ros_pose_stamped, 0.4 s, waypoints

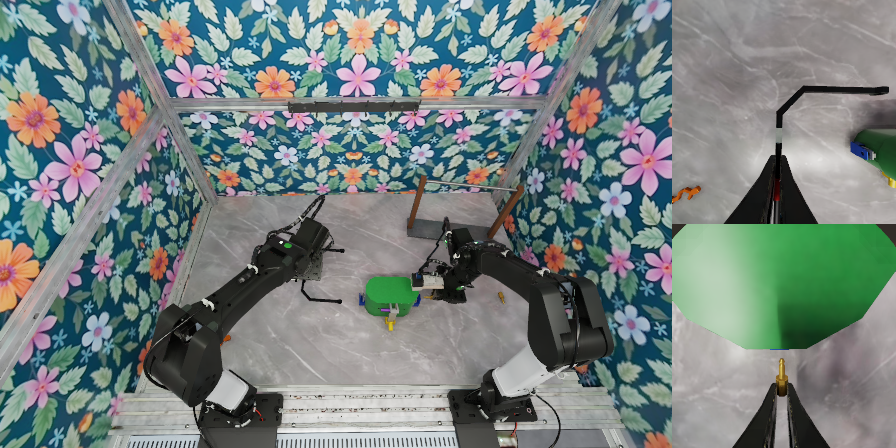R 275 -224 59, 2 26 -97, 100 -4 1, 11. L 320 156 155, 45 0 -90, -8 -100 -4, 6. Camera -114 71 888, 63 0 -78, -2 -100 -1
right_pose: {position: {x: 0.2745, y: -0.2238, z: 0.0595}, orientation: {x: -0.715, y: -0.687, z: -0.096, w: 0.086}}
right_gripper: {position: 0.0111}
left_pose: {position: {x: 0.3205, y: 0.1557, z: 0.1549}, orientation: {x: -0.973, y: 0.042, z: -0.229, w: 0.009}}
left_gripper: {position: 0.0058}

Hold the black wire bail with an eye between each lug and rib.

right_gripper: {position: 0.0000}
left_pose: {position: {x: 0.3429, y: 0.0800, z: 0.1635}, orientation: {x: -0.936, y: 0.241, z: -0.250, w: -0.063}}
left_gripper: {position: 0.0000}
